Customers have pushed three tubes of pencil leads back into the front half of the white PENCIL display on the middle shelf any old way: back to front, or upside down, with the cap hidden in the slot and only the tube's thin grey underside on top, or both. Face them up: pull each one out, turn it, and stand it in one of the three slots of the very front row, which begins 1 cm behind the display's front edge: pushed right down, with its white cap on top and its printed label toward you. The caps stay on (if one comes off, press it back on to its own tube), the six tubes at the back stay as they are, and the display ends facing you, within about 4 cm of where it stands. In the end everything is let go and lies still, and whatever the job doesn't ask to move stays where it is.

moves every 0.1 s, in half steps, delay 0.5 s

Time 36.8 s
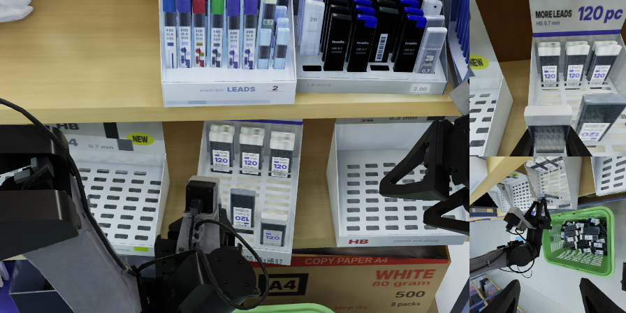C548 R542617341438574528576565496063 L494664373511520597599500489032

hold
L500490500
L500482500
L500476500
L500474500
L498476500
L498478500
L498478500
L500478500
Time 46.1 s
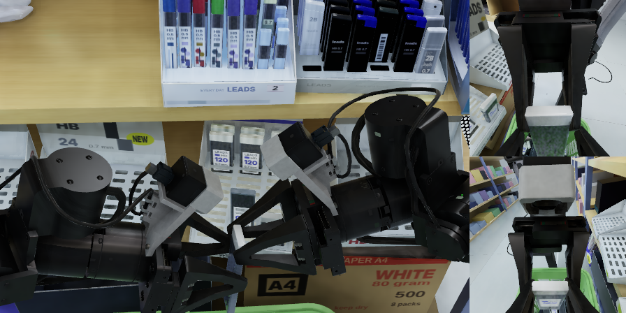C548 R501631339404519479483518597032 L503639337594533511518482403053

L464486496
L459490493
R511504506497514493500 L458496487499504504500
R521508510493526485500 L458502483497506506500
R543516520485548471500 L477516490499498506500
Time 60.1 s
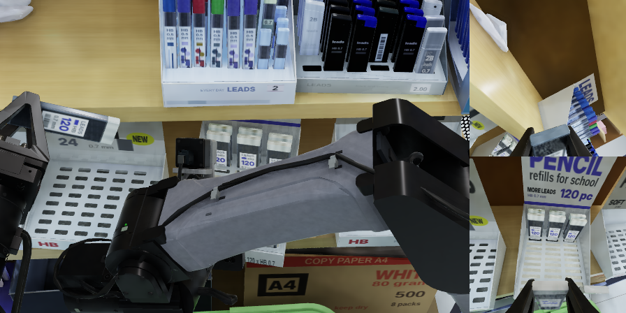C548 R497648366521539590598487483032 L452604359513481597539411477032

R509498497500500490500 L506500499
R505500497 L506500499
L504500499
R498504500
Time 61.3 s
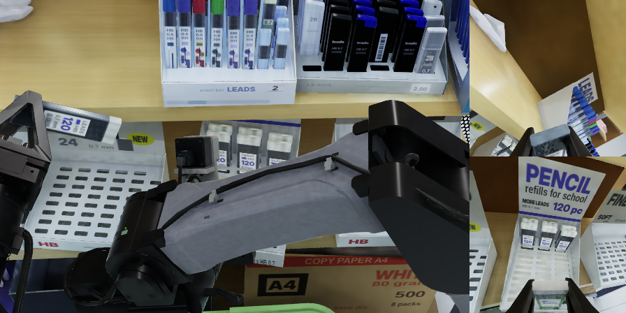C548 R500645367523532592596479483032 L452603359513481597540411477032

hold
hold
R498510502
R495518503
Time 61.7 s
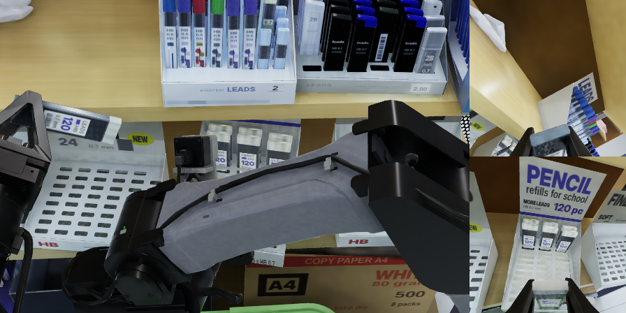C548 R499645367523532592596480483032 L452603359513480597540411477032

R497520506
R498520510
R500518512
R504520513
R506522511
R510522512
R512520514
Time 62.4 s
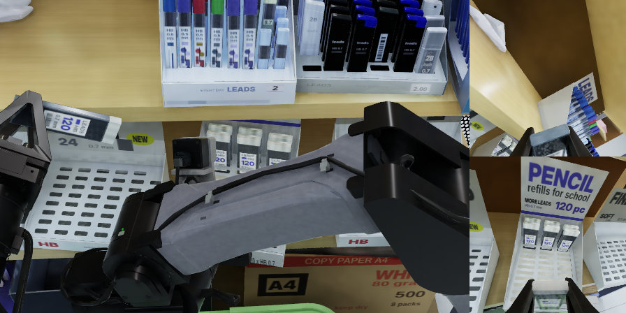C548 R499646367523532592597480483032 L452603359513480597540411477032

R512520514
R510518514
R508518514
R504518513
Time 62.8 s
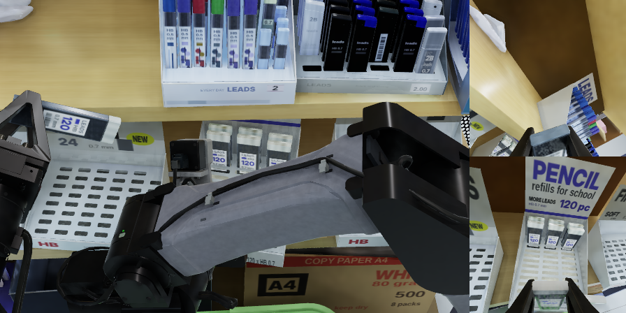C548 R497647367521532592597482484032 L452603359513480597539411477032

R502518513
R504520511
R506520511
R509520510
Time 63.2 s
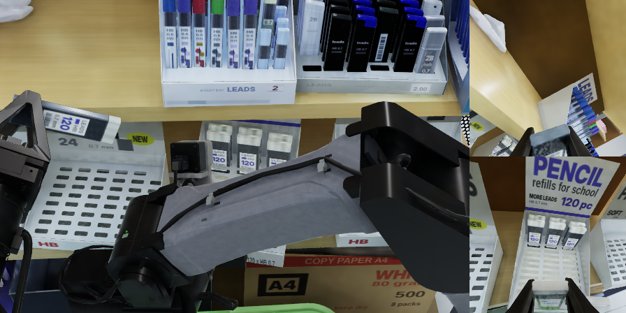C548 R497648368521532592597482484032 L452603359513480597539411477032

R509520510
R509520510
R509520510
R509520510
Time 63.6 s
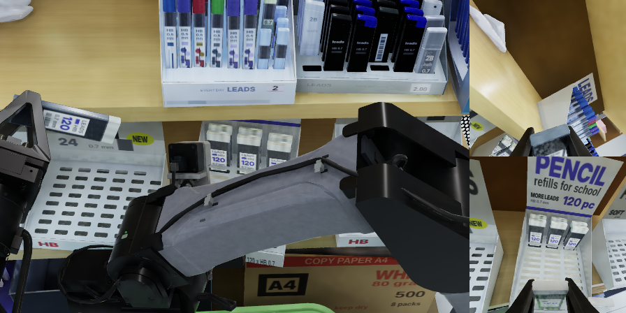C548 R497649368521532592597482484032 L452603359513480597539411477032

R509520510
R509520508
R507520505
R508520501494504501500
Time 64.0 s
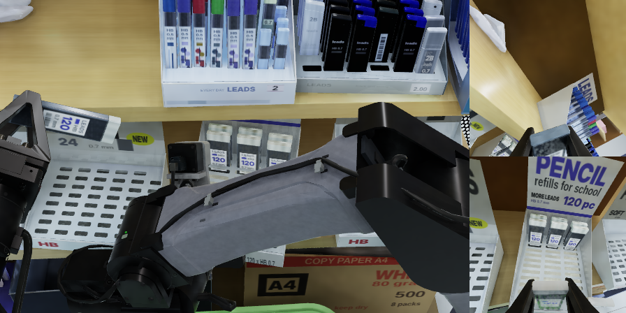C548 R497649368521532592597481485032 L452603359513480597539411477032

R507520497492502501500
R505520497492502499500
R505518495492502499500
R505518495492502499500
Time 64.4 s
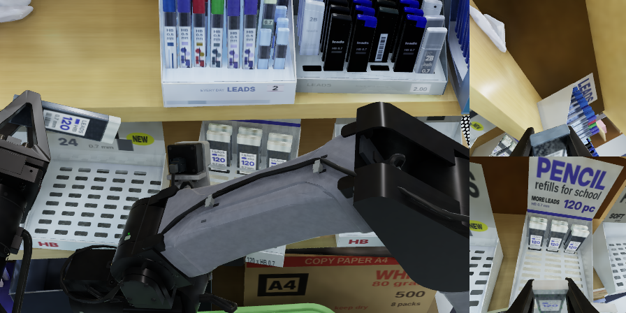C548 R497649370521529593597481484032 L452603359513480597539411477032

R505518495492502499500
R505518495492502499500
R505518495492502499500
R505516495492502499500
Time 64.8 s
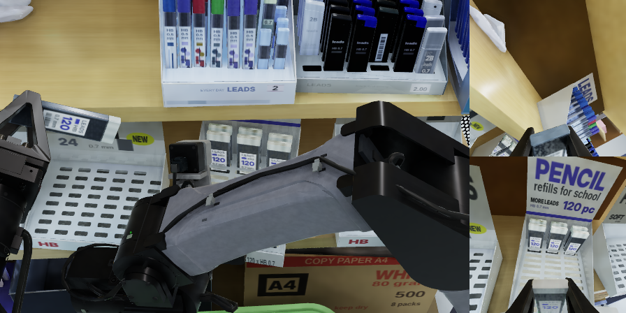C548 R497649370521528594597482484032 L452603359513480597539411477032

R505516495492502499500
R505516495492502499500
R505516495492502499500
R505516495492502499500
R505516495492502499500
R501512492492502499500
R499510492492502499500
R498506489492502499500
R496502487492502499500
R496496487492502499500
R496492487492500499500
R496484485492500501500
R496478487492500501500
R496478487492500501500
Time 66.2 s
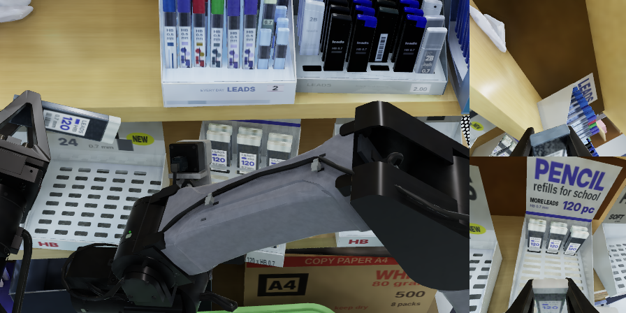C548 R497649370521528594597482483032 L452603359513480597539411477032

R496478489
R496476489
R496476489
R496476489
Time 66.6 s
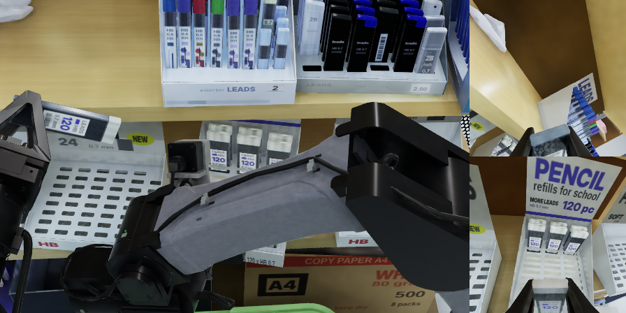C548 R497649370522529593597481483032 L452603359513480597539411477032

R495476491
R497476493
R496478497
R494470501510496502500
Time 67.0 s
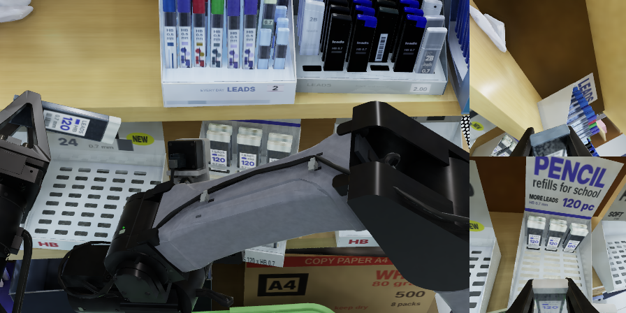C548 R497649370523531592597481483032 L452603359513480597539411477032

R491470503514496502500
R491472503514496502500
R491474505512496502500
R493478505510496502500
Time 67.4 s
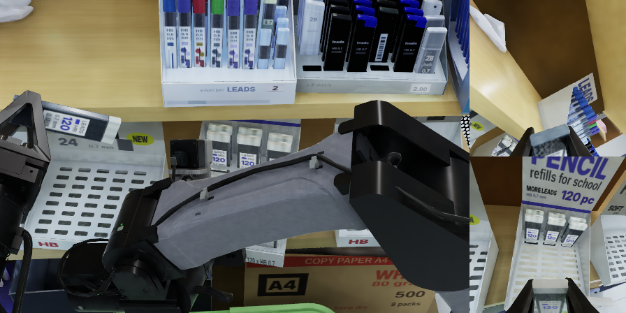C548 R498650369525537590596479482032 L452603359513480597539411477032

R497486506508498501500
R497490504
R500494502
hold
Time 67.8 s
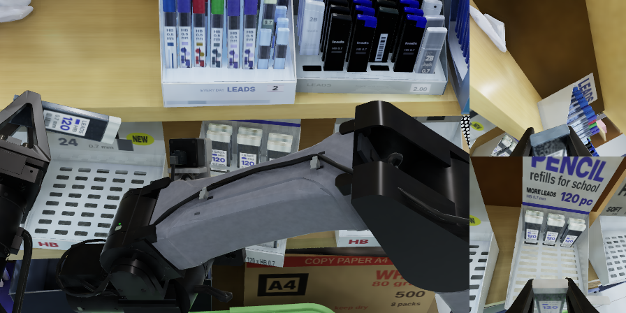C548 R497649369524536590596479482032 L452603359513480597539411477032

hold
hold
R505498495508500501500
R510496490516500499500
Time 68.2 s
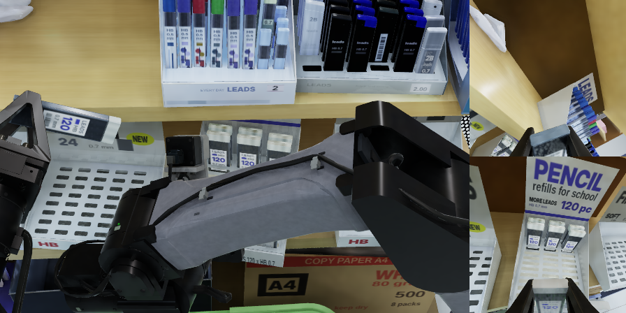C548 R497647369523532592596480483032 L452603359513480597539411477032

R512496488521500497500
R516502491521502494500
R514514498516502491500
R511520506508502489500
R507516505504502490500
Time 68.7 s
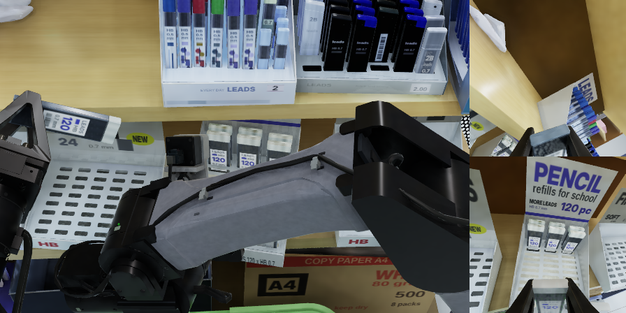C548 R497646369523530593597481482032 L452603359513480597539411477032

R508516503502502490500
R510518504500502490500
R508518503500502490500
R508520503498502489500
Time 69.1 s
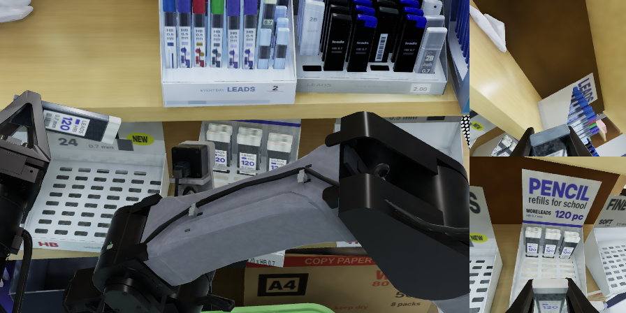C548 R498644368522522595597485481032 L452603359513480597539411477032

R508520503498502489500
R508520503498502489500
R506516501499500492500
R506510501
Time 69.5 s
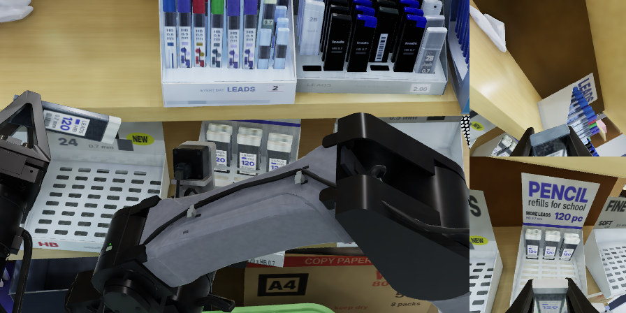C548 R498644368522520595597486481032 L452603359513480597539411477032

R506504501
R504502501
hold
hold
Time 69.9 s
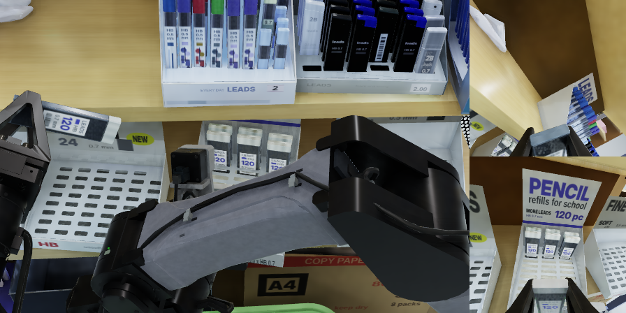C548 R498646368523520595597483481032 L452603359513480597539411477032

hold
R502502502
R503506505500496500500
R503508507
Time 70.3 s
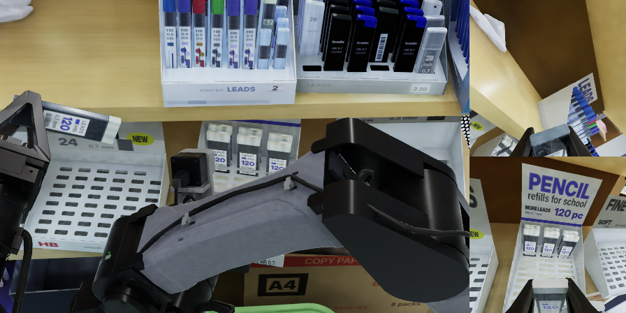C548 R499647368523519595596482481032 L452603359513480597539411477032

R498502510
R496498510498502510500
R498500512498504512500
R500502512498504512500
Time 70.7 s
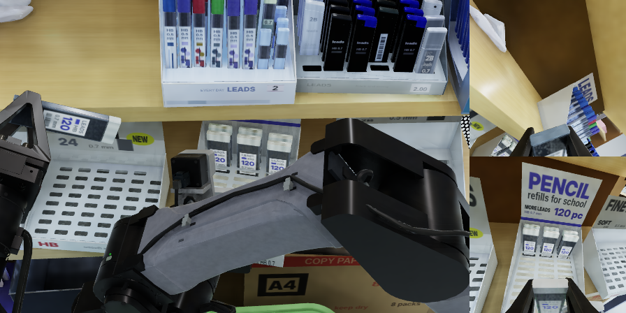C548 R499647368523519596596480481032 L452603359513480597539411477032

R500504512496504511500
R498506510496502511500
R495502507496502511500
R491502507496502513500
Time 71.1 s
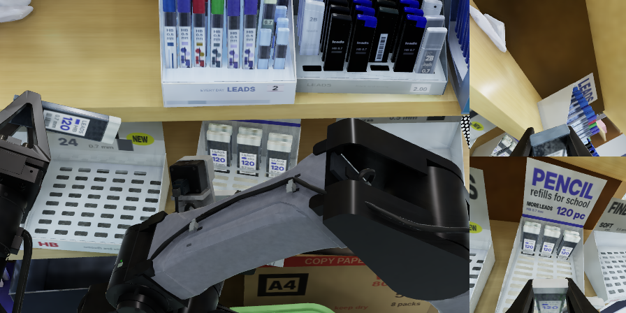C548 R499649368521517596596476484032 L452603359513480597539411477032

R487502506496504513500
R491506507498504514500
R493510505498504514500
R493510505496504513500
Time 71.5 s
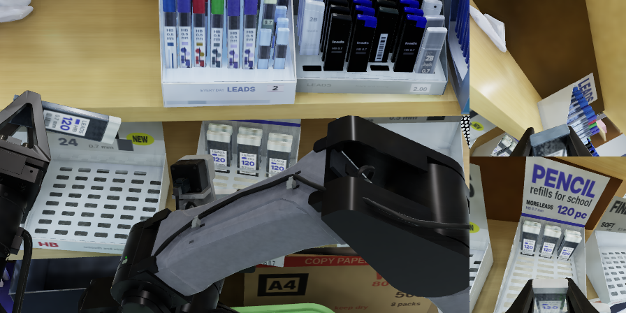C548 R500650370521517596596476483032 L452603359513480597539411477032

R493510505496504513500
R493510505496504513500
R493510505498504514500
R495510505498504514500
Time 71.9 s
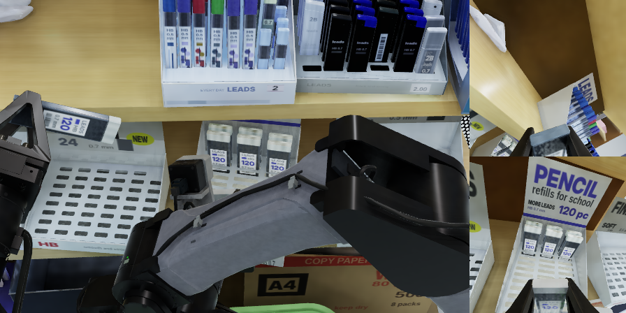C548 R499650370521517596596475484032 L452603359513480597539411477032

R495510505496504513500
R495508503496504513500
R495508503496504511500
R498508502496504510500
R498508500496504510500
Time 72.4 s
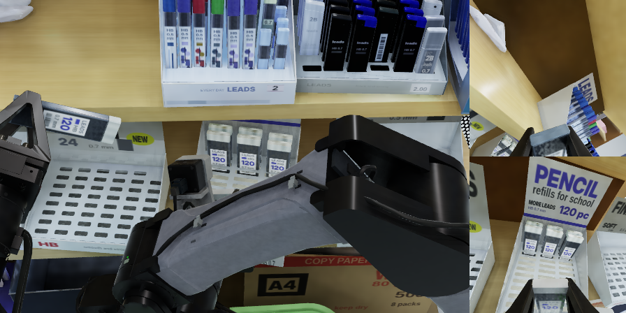C548 R499650370520517596596475484032 L452603359513480597539411477032

R498508500496502510500
R498508498497502508500
hold
R503492494504496490500
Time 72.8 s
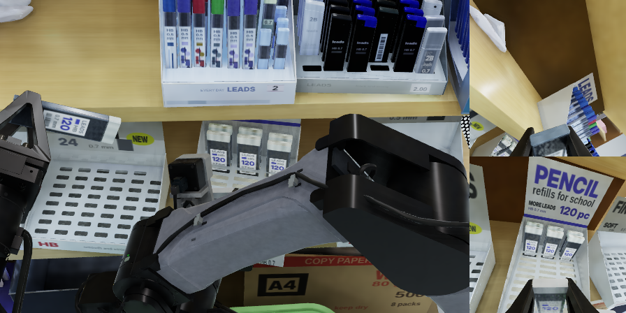C548 R499650370521516596596477484032 L452603359513480597539411477032

R503490496504496489500
R503490496504496489500
R504490499504496489500
R509494497505496495500
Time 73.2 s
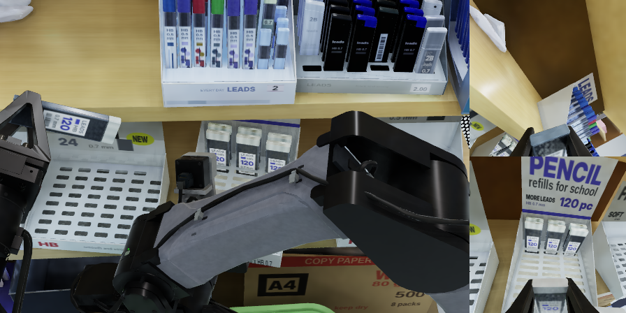C548 R498652371522522595597485481032 L452603359513480597539411477032

R511498496508498501500
R513502496509498510500
R511502494509498518500
R513506494508498522500
R513506494505498527500
R511506494504496525500
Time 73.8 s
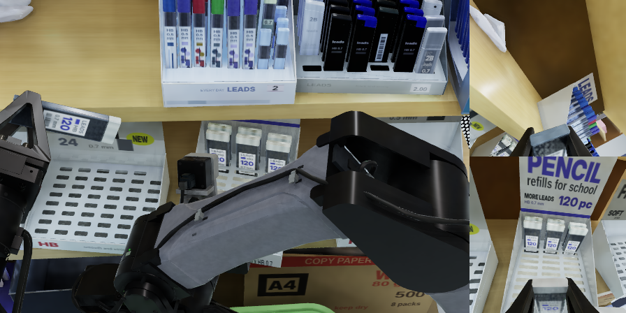C548 R499653371522521595597485481032 L452603359513480597539411477032

R509502495502494523500
R505494497501490516500
R504496499500486510500
R504496501499484506500
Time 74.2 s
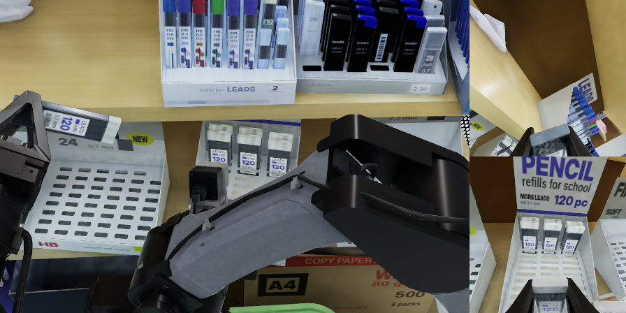C548 R501654371520517596598490481032 L452603359513480597539411477032

R500498502497484504500
R491498503495488503500
R484496501495490503500
R484496501495494503500
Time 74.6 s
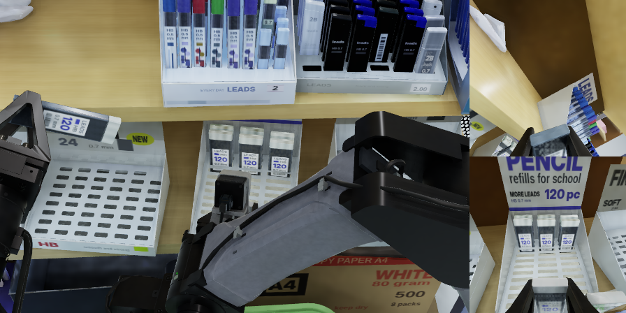C548 R505656370516516597599498484032 L452603359513480597539411477032

R488498500495494505500
R490498500495496507500
R492498501495496507500
R492498501495496507500
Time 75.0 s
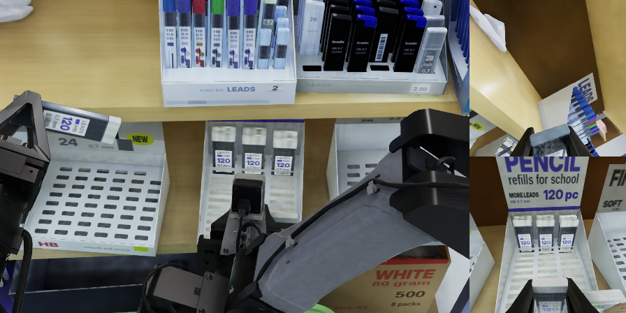C548 R507656370511515598599498490032 L452603359513480597539411477032

R492498499497496508500
R492498499497498508500
R496498501
hold
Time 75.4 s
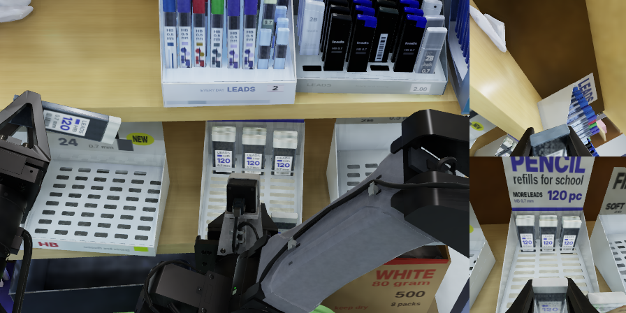C548 R506656370510515598599497490032 L452603359513480597539411477032

hold
hold
hold
hold
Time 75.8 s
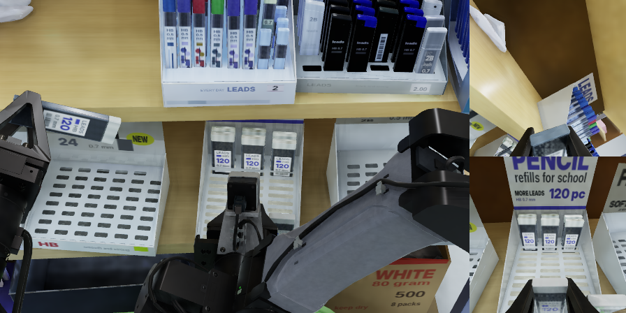C548 R506656369508517598600498492032 L452603359513480597539411477032

R498498500502500502514
R498498500502500502506
hold
R502494500
R504494501
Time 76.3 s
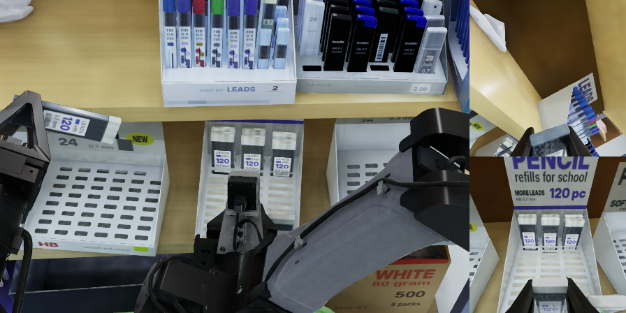C548 R506656369508518598600498492032 L452603359513480597539411477032

R504494501
R504496501
R504496501
R504496501
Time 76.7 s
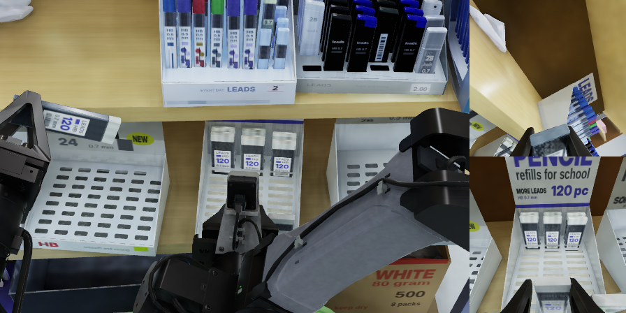C548 R505656369507519598600500493038 L452603359513480597539411477032

R506496501
R504498501
hold
hold
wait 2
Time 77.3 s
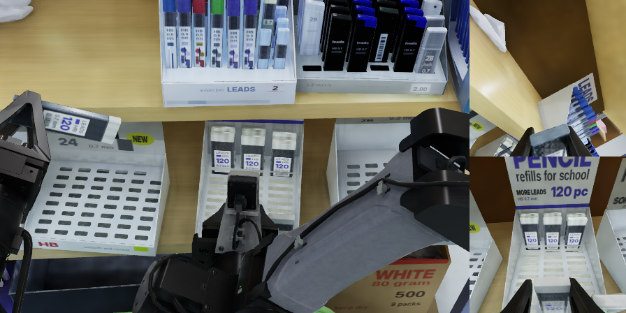C548 R505656370507519598600501493038 L452603359513480597539411477032

hold
R502490498
R502478498
R502468498
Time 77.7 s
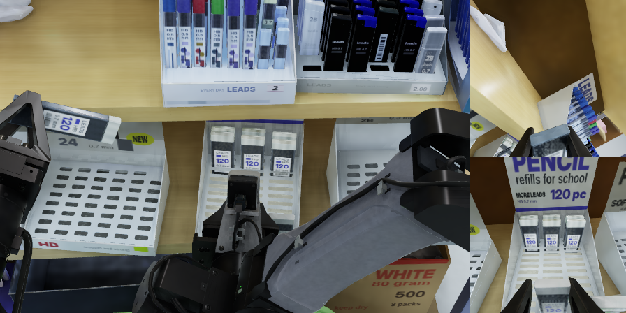C548 R505655370508517598600501492038 L452603359513480597539411477032

R502458498
R500460488
R495462479
R496474465499500504500
R499486449499498506500
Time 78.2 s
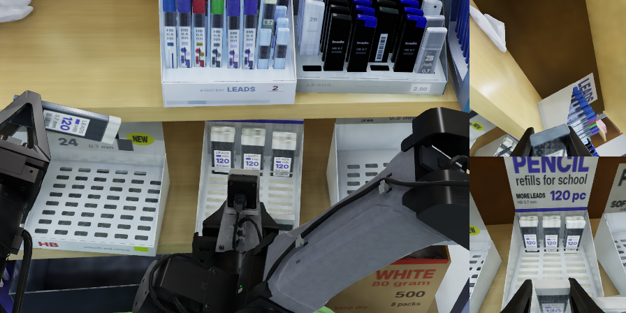C548 R505655370508517598600501492038 L452603359513480597539411477032

R511510435496492526505
R520534428495486542505
R523540435493484566508
R516526442491486588505
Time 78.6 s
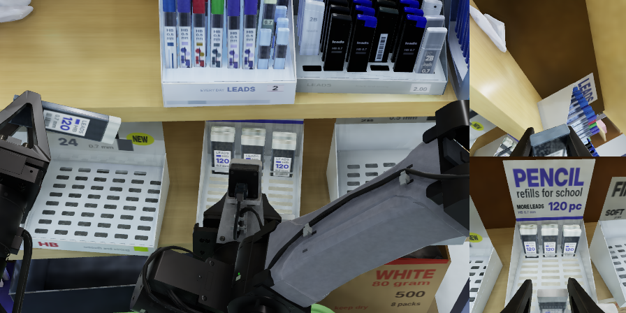C548 R505650369508517598600501492038 L452603359513480597539411477032

R492500454487488609508 L516510503498502500500
R478490460486490617506 L532520503496504499500
R477480466484490619509 L560540506494506501500
R475472469484492619506 L582556506492510501500
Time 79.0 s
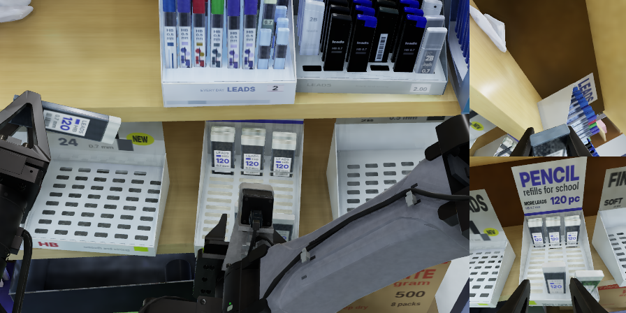C548 R506651359500518598599512498044 L452603359513480597539411477032

R476458476481492621508 L590564507490512496500
R477450478481494621505 L588560505490512490500
R482444487479494620500 L586554505491514484500
R483440491479494622500 L588550505491516480500
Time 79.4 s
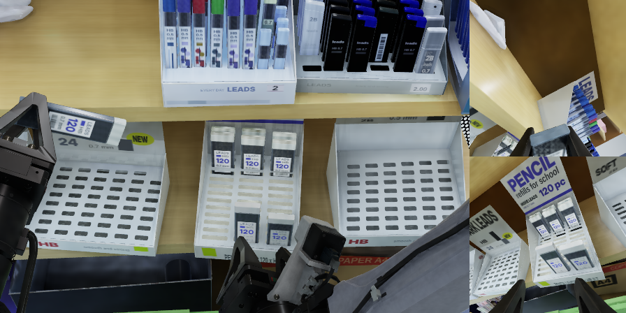C548 R510652352486517598585553503054 L455605359514482597540411477032

R486440502479496622500 L590544507492516476500
R486440512479496622500 L593536512493514472500
R485448518482496606500 L581516514493512468500
R484462522487496589500 L566504515495508469500
